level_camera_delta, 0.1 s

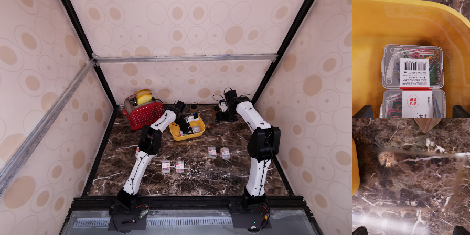R 297 741 602, -8 96 28, 98 4 17, 79. L 90 834 604, 61 79 0, 21 -16 -96, 81. Camera 880, -1 76 65, 100 1 0

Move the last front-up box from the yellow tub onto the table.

R500500500500500500501 L499510497499500501501
